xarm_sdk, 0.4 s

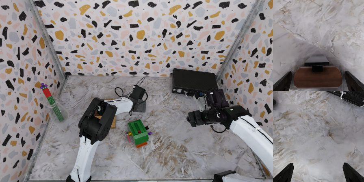R 293 -237 175, 51 11 -85, 23 -97 1, 87. L 474 65 18, 61 -6 -79, -10 -100 0, 97. Camera -136 88 848, 66 -4 -75, -2 -100 3
right.set_servo_cartesian([292.6, -237.1, 175.2, 179.2, -31.6, 13.8])
right.set_gripper_position(753)
left.set_servo_cartesian([474.1, 65.2, 18.5, 179.8, -37.6, -5.4])
left.set_gripper_position(839)

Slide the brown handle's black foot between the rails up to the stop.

right.set_servo_cartesian([292.6, -237.1, 175.2, 179.3, -31.5, 13.7])
right.set_gripper_position(751)
left.set_servo_cartesian([475.3, 64.9, 16.5, 179.7, -37.6, -5.3])
left.set_gripper_position(844)
